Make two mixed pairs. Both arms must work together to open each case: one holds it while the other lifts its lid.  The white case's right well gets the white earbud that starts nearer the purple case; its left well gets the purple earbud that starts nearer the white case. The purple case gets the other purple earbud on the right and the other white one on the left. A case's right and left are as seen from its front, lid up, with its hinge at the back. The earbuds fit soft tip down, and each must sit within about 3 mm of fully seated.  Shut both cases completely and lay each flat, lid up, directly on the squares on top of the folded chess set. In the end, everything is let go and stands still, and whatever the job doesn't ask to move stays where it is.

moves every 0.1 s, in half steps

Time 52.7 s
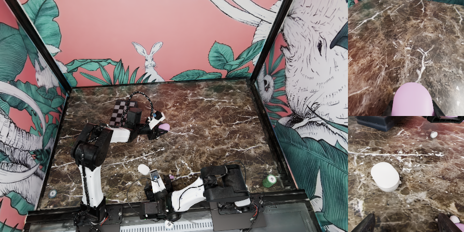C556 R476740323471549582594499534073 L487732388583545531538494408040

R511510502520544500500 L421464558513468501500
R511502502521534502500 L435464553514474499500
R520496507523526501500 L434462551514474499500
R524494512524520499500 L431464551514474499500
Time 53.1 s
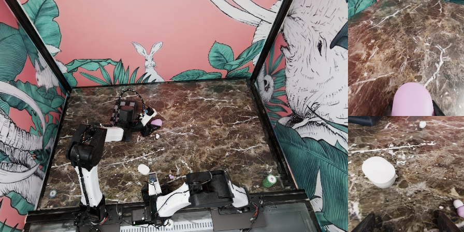C556 R476743322485550585598499518073 L477731394579545542549494413040

R513494511524518499500 L420464557513470501500
R507492510526512501500 L432464550513474501500
R507488510526506501500 L432464550514474502500
R508484511526502498500 L429462552514472502500
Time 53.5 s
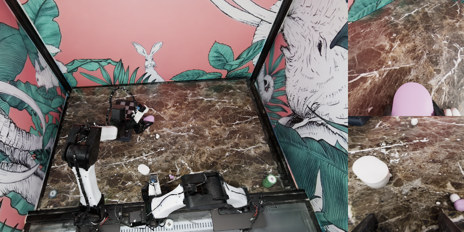C556 R477745322491550586599499511073 L467730399573546550559494420040

R503482510524500499500 L417460559514468502500
R500484510524498499500 L430460554516472501500
R497484510524498499500 L429456555517472503500
R497484510523496501500 L427452559517470503500
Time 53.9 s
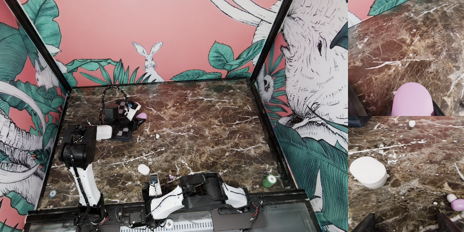C556 R478745322492547588599498510073 L456730404566547558569493428040

R497482510520498500500 L414450568518464504500
R496480508517498503500 L429450562520470503500
R498486507511498502500 L427448566520466503500
R498490504508498501500 L423452567520464503500
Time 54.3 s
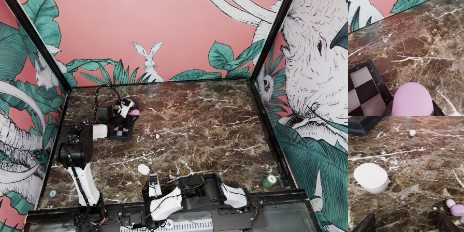C556 R477743323491541591599498511073 L447730409557548567578493438040

R500496503 L418452568518462504500
L411458571519452506500
L414464568516450505500
R500504500 L431470558516458505500
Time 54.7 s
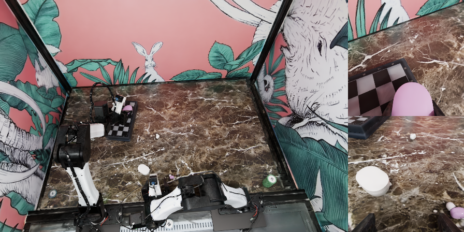C556 R477742323490539591599498511073 L437728414543548577588495454040

R502504499 L439480552516456505500
R502504499 L444492549516454505500
R503504500 L456494542514462505500
R503504500 L467502532512472503500
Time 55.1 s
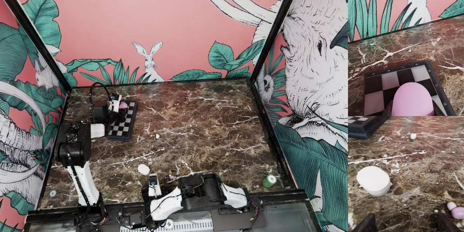C556 R477742323490539591599498511073 L430729418528548583595497469040

R503502500 L479504525512480503500
L487506522512486503500
L489508518512488503500
L491508514512490503500
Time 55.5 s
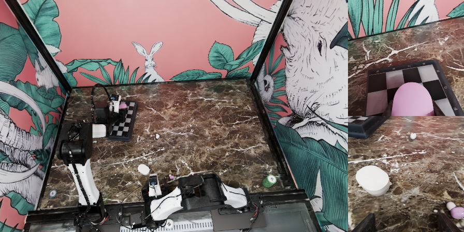C556 R477742323490539591599498512073 L429732420524547585597497474040

L491502514511492504500
L492502513511492504500
L492504513511494504500
L492504513511494504500
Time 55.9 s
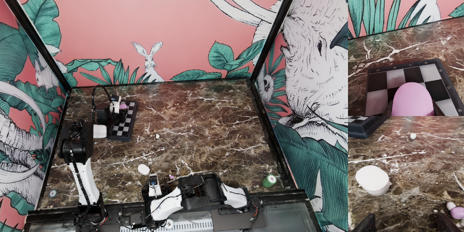C556 R477742323490539591599498512073 L429733420523546586597497475040

L493504510510494503500
L493504508508494504500
L493504508507494502500
L493504508505494504500
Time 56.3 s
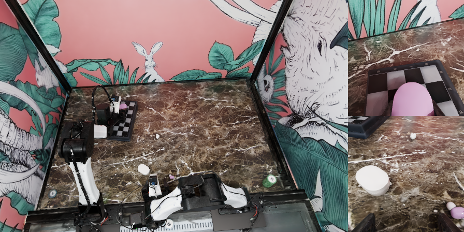C556 R477742323490539591599498512073 L429733420523545586597498475040

L493504508505494504500
L494504505505496504500
L495504504
L496504501
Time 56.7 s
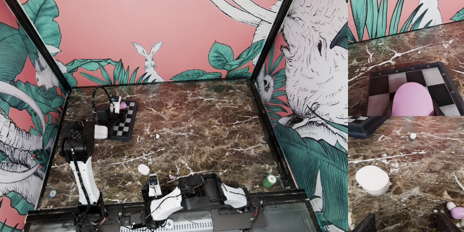C556 R477742323490539591599498512073 L428733421522542588597499476040

L497504500
L499504498
L499504498
L499504498
L500504497
L500504497
L500504497
L499504498
L500504497
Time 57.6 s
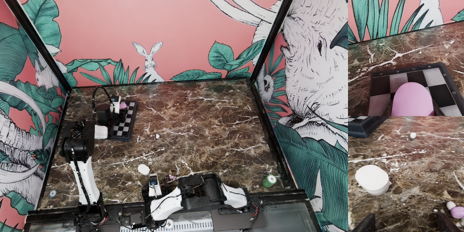C556 R477743323490540591599498511073 L428733421521542588597500477040

L500504497497500500522
L499502498497500500522
L499498496498500501514
L498494494
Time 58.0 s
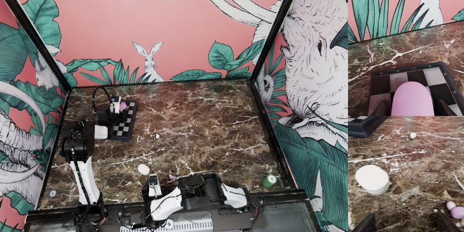C556 R477743323490540591599498511073 L428733421521542588597500477061

L495470476
L491446457496500501500
L495434446484502505500
L498422454477504509500
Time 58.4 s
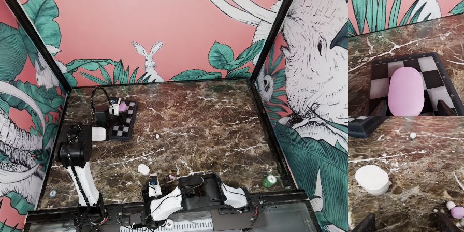C556 R477743323490540591599498511073 L428731415521549585597500476061

L508430454469506515500
L519448449461508518500
L530466436457508519500
L541478420454508519500
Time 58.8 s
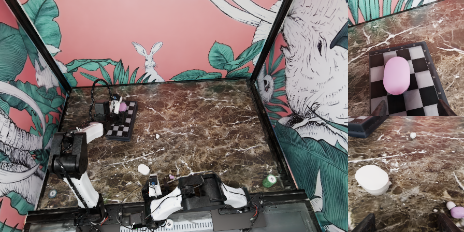C556 R477743323490540591599498511073 L431726407519566573596503473061

L531480430465506516500
L528476430469504515500
L528470430473504515500
L531466427475504513500
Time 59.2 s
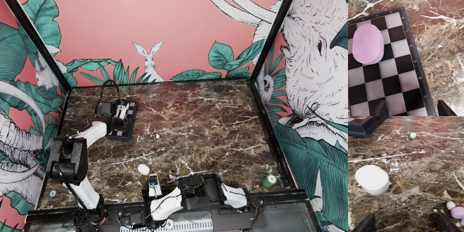C556 R477743323490540591599498511073 L437729395516581556595504468061

L535462427477504512500
L535464427477502512500
L535468422474500512500
L522468446483498507500
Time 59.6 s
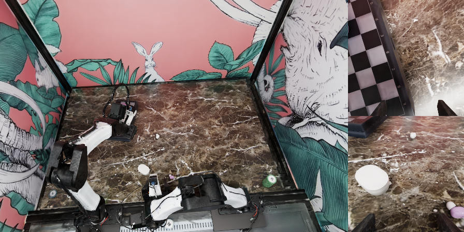C556 R477743323490540591599498511073 L445729383513590542592505461061

L520468443483496507500
L524470438482496509500
L531470427478496511500
L528468444485496506500
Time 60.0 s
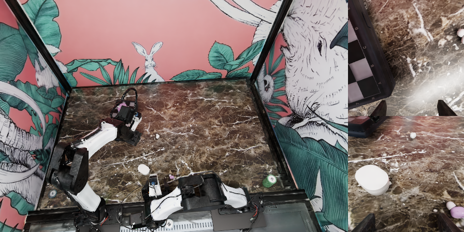C556 R477743323490540591599498511073 L450730372508595530591505458061

L524470442483496507500
L525474437482494509500
L531476427476496511500
L524474445483496507500
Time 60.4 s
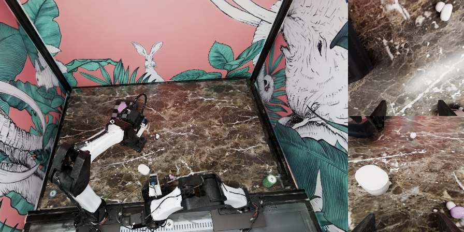C556 R477743323490540591599498511073 L456731362504598519589505455061

L519480441479494508500
L520488433474494512500
L523490431471496514500
L527496428466498515500
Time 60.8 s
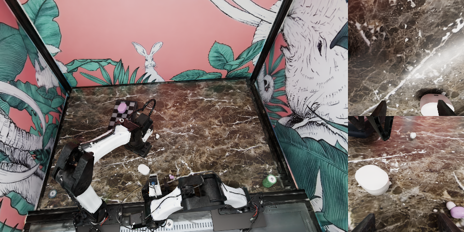C556 R477743323490540591599498511073 L461731354500600509588504453061

L517498435466496515500
L512496442468496514500
L509492448473496510500
L508492454473496510500
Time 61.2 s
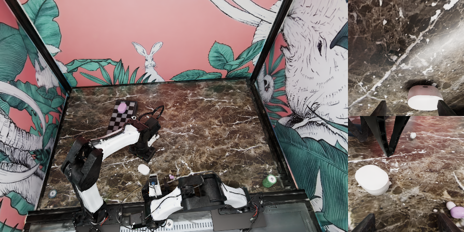C556 R477743323490540591599498511073 L464734348493600496587504451061

L506492461473496510500
L506492464473496510500
L503490463474496509500
L500488463474496509500
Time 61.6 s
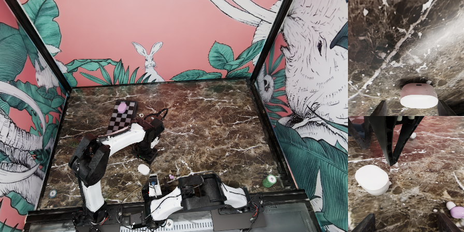C556 R477743323490540591599498511073 L466736345489599487587503451061

L499486468480496507500
L499488471479498508500
L499488471476498511500
L498486474479498508500
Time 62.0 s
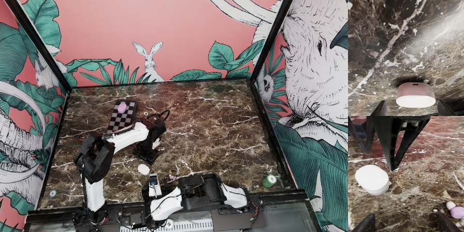C556 R477743323490540591599498511073 L467737344486597481587502450061

L497484475483498507500
L494480475486498505500
L493478478488498504500
L495480479490498503500
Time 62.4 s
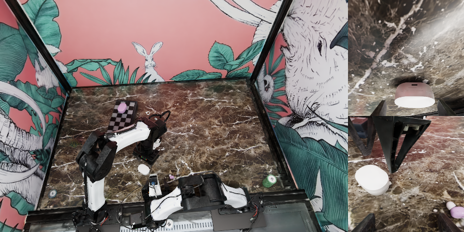C556 R477743323490540591599498511073 L467737343485596478587502450061

L496480481490498503500
L495482484491498504500
L495486486492498503500
L493492488495498504500
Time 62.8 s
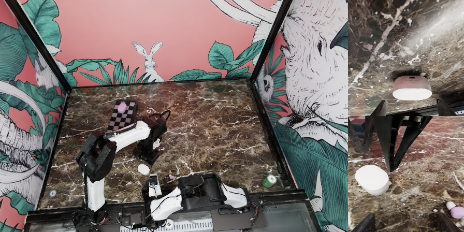C556 R477743323490540591599498511073 L467735342485596475587501450061

L496498491
L496500495
hold
hold
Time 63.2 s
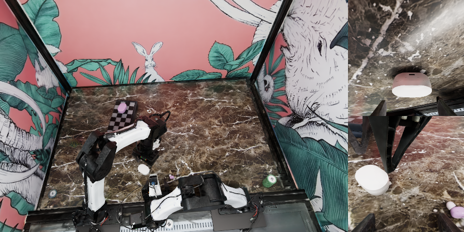C556 R477743323490540591599498511073 L466735341484595474587501451061

hold
L496508495500502500513
L494516489500504500513
L493522488502504499507
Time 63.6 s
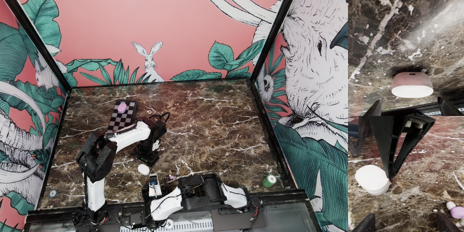C556 R477743323490540591599498511073 L465736339483595472587501451073

L497524492
L503522500506504495500
L506518505506504495500
L506516505506504495500
